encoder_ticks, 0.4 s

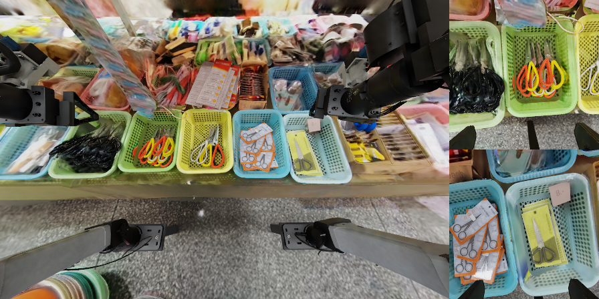R joints 8 81 94 -78 9 17, 307 -293 293, 43 -10 -90, -19 -98 2, 76. L joints 13 78 99 -85 7 12, 277 352 329, 47 -2 -88, -2 -100 2, 92. Camera 54 -11 575, 46 0 -89, -1 -100 -1
2143,2974,3113,1166,2155,2239,76,2198,2932,3178,1085,2130,2185,92

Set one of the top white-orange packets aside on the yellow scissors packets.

2250,3051,3078,1214,2273,2498,75,2198,2932,3178,1085,2130,2185,92
